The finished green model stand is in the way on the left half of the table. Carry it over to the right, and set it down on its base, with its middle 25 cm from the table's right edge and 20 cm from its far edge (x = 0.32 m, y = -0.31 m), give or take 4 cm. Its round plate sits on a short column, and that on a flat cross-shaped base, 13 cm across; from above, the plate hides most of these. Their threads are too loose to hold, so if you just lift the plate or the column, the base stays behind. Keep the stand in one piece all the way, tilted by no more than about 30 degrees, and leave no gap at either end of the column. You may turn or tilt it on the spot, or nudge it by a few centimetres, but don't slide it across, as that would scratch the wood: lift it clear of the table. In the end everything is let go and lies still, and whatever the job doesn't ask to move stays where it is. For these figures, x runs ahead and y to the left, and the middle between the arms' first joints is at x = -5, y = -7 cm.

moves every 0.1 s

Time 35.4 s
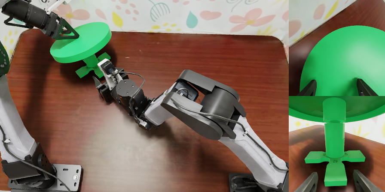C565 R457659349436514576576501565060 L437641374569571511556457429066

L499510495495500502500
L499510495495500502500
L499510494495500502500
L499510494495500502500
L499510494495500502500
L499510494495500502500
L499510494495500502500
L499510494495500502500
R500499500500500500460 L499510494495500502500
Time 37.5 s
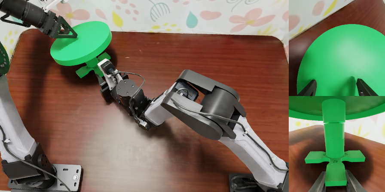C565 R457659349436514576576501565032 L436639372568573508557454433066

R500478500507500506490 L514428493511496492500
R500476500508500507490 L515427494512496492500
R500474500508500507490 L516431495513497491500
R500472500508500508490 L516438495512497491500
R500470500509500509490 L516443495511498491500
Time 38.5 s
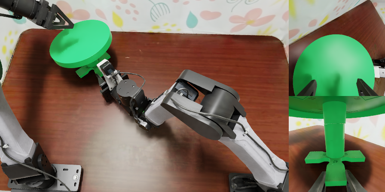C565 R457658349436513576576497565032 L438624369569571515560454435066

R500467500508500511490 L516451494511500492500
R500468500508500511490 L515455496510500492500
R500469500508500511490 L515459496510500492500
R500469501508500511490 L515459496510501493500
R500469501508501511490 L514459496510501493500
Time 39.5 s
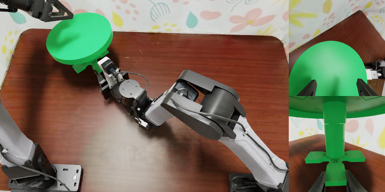C565 R457651349435503576576499565032 L442613368574564520557456431066

R500492500 L500499502
R500495500 L499501503
R500497500 L499501503
R499498500 L499501502
R499498500 L499501502
R499498500 L499501502
R499498500 L499501501
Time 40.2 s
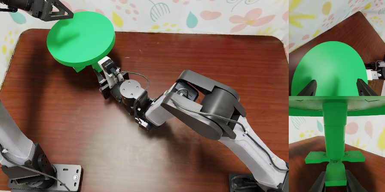C565 R457651349435501576576500565032 L442612368574564521557455431066

R499498500
R499498500
R499498500
R499498500
R499498500
R504498500499499499490 L502503500499499501500
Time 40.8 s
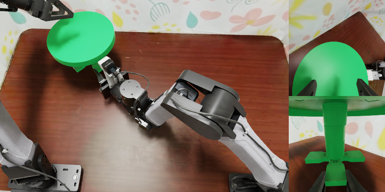C565 R457651349435501576576500565032 L442612368574563521557456431066

R508498500497498497490 L505504500
R521498498496494496490 L515504497498495502500
R530498499496491496490 L522503495498492502500
R539498499497488498490 L529500494499489503500
R541498498498486499490 L530496498501486503500
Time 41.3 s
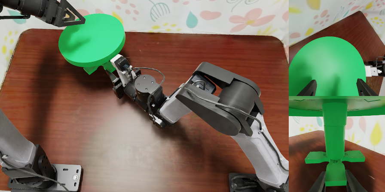C565 R467651349431509572572499569032 L450614364573565521560454435066

R532496494499486501490 L524497502501486502500
R529490491501485502490 L524499505501485502500
R528484489502484504490 L525501506501484502500
R532482488503483504490 L529501504501484502500
R536482490504484504490 L532498504502484502500
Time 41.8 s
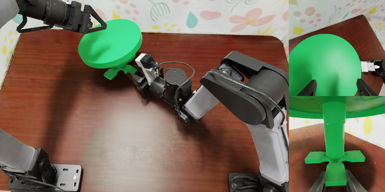C565 R486653348422516561562503578032 L465615358568567529569454445066

R537484491505485504490 L532495506503484501500
R536486489505485503490 L531496507503484501500
R535488487506486502490 L532497508503485501500
R535488486506486502490 L532497510503486501500
R535489485506487502490 L533496510504487501500
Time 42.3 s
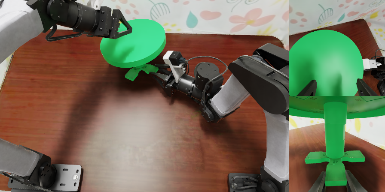C565 R502651347417515554555506583032 L480614354565568534574454451066

R536490486506488501490 L534495510504488501500
R537492486505490501490 L535496511504489501500
R537493486505491500490 L536497513504490501500
R537495486504492500490 L538497517504492501500
R537497486504493500490 L542497520504493501500
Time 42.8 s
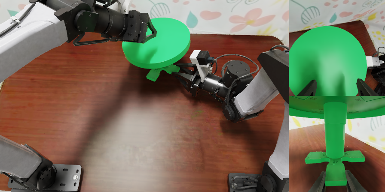C565 R522648345415512551551505586032 L498613350562569537577455455066

R537499485503494500490 L543499521504494501500
R537501485503495499490 L544500520504496500500
R536502485502496499490 L544500521504497500500
R536502485502497499490 L544500521504498500500
R535505485501498499490 L545501521504500500500
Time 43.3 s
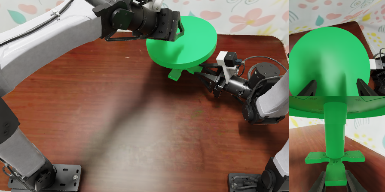C565 R540647344417511554555502584032 L516613351563568536575455452066

R535507485500499499490 L546504519504501501500
R534508485499500499490 L545507518503502501500
R533509484498500500490 L544512516502503502500
R532512484496501500490 L543515515500504503500
R531515484495501501490 L543517514500505504500
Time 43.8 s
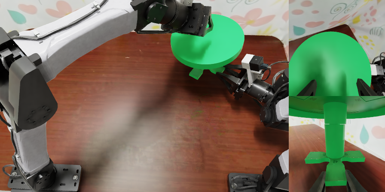C565 R555645343422509562562497578032 L533612354568566533571454446066

R530518484493502501490 L542522513500505505500
R529520484493502502490 L541527510499507505500
R527521483492502503490 L541530509499508505500
R523525483492501503490 L537539508499509505500
R518530483490500504490 L533547506499509506500
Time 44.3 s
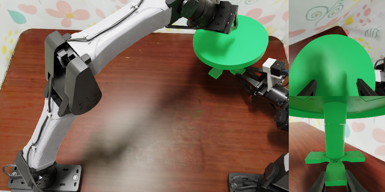C565 R572646342430509571571493570032 L551614358571565528566454440066

R509531484490498505490 L522546503498507506500
R499535485489496506490 L513548503499505506500
R493537486489495506490 L505549502499503505500
R492534487490495506490 L502551506500503504500
R493528489492495505490 L501549509502502502500
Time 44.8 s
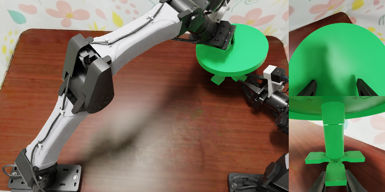C565 R575655340433513573573497568032 L555633357566572520566455440066

R493520491495495504490 L503534513505502499500
R493514492496495504490 L501529514505502498500
R492510492497494504490 L501517511504502498500
R492510492497494504490 L499516507503502500500
R492510492497494504514 L498516505
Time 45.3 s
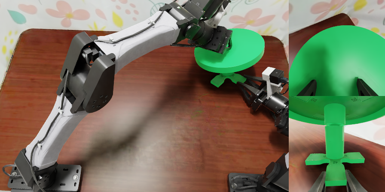C565 R576656340434514573574498567032 L556637359569569522564455438066

R492510492497494504500 L497517504
R493510492497494504496 L497517503
R495512493494497504487 L497514504
R497511495494499503493 L496515504
R499509497494501503500 L497514503
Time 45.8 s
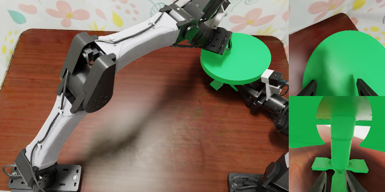C565 R574657338428511569569497572032 L556638359570568521562456435066

R500508498494501503500 L498513501499499503500
R500507499494502502500 L498513501498499503500
R501506500494502502527 L498513501498499503500
R501504500495502501527 L498513501498499503500
R507502496496503501514 L498510500498499502500
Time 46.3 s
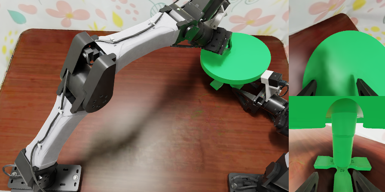C565 R574658338428511568569500573058 L556638359570568522562457435066

R513498492497503499500 L499508499498499502500
R517494487498505496500 L500504498498499502500
R519489482499507493500 L500501497498499502500
R514491477498508493500 L501497497498499502500
R510496473495509494500 L501493497498499502500
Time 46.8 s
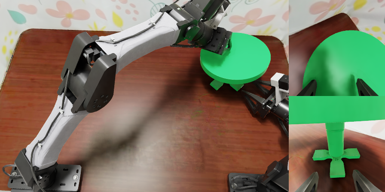C565 R581656333435518574576503565058 L556638360569569522563457435066

R508499473494510494500 L502489496
R508498475494510493500 L503484495
R506498478494510494500 L505478493
R504498480494510494500 L508472492
R501499482495509496500 L506463490
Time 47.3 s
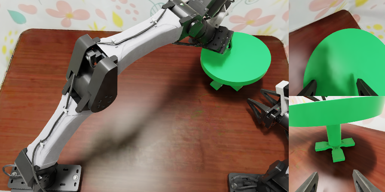C565 R584655325446528580583503555058 L556638359566572520565458436066

R501498485496509496500 L503455489501499497500
R501498489497507496500 L494454487501499497500
R501498492498506497500 L488452487502498496500
R502498495498505498500 L484448486503498495500
R501499495498504500500 L487440488504498493500
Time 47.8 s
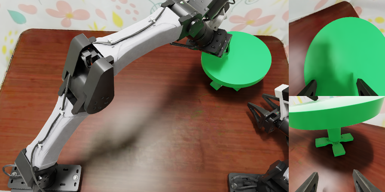C565 R584655321454534582588502548058 L552636354562576517567459438066

R501498497500503500500 L491435492506498491500
R500498498 L492439494506499491500
R500498498 L491446493506499492500
R501497499 L492448494506499492500
R502495501503501498500 L494448495506499491500
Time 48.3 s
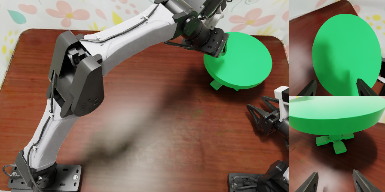C565 R583656320455535582588505546058 L548633351562577516567459438066

R503495502503501497500 L495445497507499490500
R502496502502500498500 L495444497507499489500
R501498501 L498443498508499489500
R501499501 L502444500508499488500
L505444503509499488500
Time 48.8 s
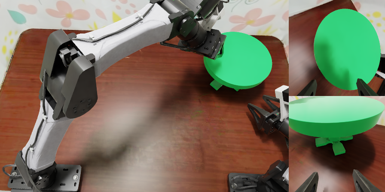C565 R584655320456535583589503546058 L546632348561578516568459439066

L504447503508499488500
L505448503508499489500
L505447503508499489500
L505450503508499489500
L504458503507499491500
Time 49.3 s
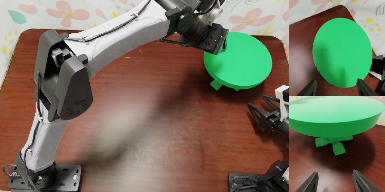C565 R584655320456535583589503546058 L546624349565573519566458437066

L503472502504500494500
L502489501502500497500
hold
L501504500
L500504500
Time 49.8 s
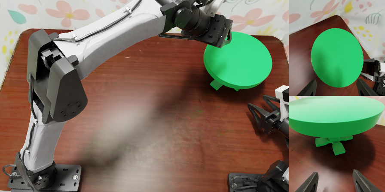C565 R584655320456535583589503546058 L547617350569569522564457436066

L500505500
L500505499
L500504499
L500505500
L500504500
L500504499
L500504499
L500504500
L500504500
L500504499
L500504499
L500504500
L500504500
L500504499
L500504499
L500504500
L500502500
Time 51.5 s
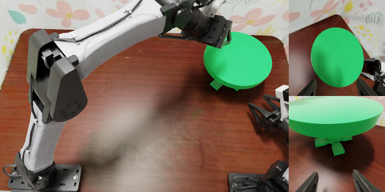C565 R584655320456535583589502546058 L547618349569570522564457436066

hold
hold
hold
hold
hold
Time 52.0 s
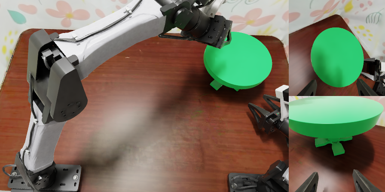C565 R584655320456535583589502546058 L547618349569570522564457436066

done
